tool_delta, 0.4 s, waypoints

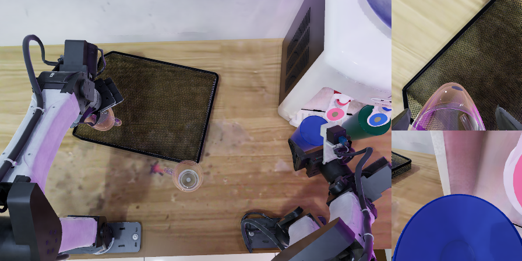R 283 744 203, -32 39 87, 94 0 34, 91. L -253 725 278, -16 96 24, 85 1 53, 91. Camera 808, 0 96 28, 100 0 0

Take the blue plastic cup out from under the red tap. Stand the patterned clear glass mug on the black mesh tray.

R501501500500500500438 L500500500500500500501
